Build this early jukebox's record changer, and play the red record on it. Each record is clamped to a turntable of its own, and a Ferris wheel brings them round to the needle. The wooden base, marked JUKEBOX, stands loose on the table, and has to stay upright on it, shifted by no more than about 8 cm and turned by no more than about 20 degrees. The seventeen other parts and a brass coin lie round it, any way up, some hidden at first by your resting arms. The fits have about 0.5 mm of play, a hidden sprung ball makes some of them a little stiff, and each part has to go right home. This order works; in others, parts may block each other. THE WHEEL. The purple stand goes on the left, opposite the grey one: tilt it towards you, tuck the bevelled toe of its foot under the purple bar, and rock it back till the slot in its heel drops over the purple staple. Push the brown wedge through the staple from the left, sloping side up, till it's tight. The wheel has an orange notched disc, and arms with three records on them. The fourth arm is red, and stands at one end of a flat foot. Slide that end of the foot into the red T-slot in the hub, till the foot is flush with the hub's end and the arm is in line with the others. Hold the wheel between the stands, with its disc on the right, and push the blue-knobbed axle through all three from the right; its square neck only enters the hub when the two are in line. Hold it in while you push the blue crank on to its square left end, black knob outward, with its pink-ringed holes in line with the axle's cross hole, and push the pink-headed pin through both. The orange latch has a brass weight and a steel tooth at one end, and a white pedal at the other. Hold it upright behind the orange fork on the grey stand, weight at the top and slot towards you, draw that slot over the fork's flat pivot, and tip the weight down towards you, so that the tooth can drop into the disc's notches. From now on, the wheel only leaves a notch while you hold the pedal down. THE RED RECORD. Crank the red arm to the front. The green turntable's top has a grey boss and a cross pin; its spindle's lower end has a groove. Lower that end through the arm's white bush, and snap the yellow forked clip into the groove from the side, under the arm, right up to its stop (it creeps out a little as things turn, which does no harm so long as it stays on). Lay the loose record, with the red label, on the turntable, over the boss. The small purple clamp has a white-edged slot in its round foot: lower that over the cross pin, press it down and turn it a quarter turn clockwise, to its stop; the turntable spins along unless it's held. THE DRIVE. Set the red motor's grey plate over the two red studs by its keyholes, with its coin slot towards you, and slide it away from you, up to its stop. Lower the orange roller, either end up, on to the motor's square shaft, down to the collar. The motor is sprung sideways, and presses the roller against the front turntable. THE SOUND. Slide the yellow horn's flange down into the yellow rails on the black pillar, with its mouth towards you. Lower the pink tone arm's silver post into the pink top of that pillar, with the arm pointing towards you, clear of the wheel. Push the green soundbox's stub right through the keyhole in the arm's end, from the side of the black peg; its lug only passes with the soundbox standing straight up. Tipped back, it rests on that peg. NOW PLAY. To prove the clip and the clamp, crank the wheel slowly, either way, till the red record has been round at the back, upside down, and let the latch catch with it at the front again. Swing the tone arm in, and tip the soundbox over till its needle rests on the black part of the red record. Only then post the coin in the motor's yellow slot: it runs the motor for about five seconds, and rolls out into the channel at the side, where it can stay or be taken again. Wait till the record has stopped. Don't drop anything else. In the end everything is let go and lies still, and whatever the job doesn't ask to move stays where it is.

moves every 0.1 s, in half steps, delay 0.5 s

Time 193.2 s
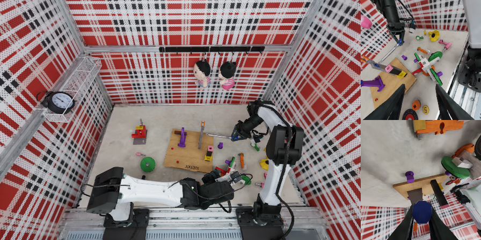C551 R573692369446583487482473405026 L548676308557558559555527421062

R500504503 L507524526488470493500
R502504504 L504518524492474494500
R500504503 L505518519493478496500
R502504501 L508522519494480498500
